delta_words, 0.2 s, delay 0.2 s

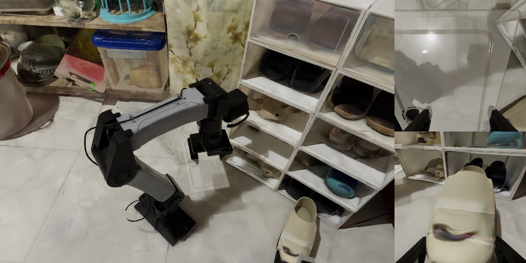R 263 734 197, 24 21 95, 97 1 -25, 81. L 38 613 441, 1 100 1, 98 -1 19, 69. Camera 786, 0 74 67, 100 0 0

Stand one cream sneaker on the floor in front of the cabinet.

R right 7 down 10 near 6 tipnear 1 tipright 1 close 9 L right 31 up 9 near 37 tipnear 1 cw 7 close 10
